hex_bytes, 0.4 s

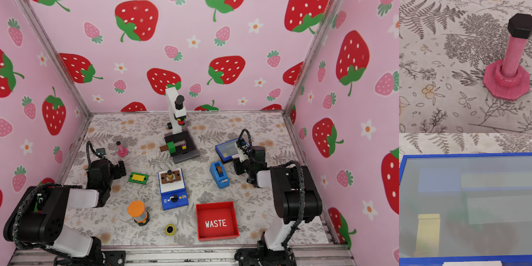R 172 845 546, -30 61 74, 93 0 37, 34. L -409 820 506, -25 47 85, 96 4 26, 95. Camera 884, 0 77 64, 100 1 0

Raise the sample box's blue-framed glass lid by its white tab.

92B8107BE80E7F77FCAA4800800800800800800000
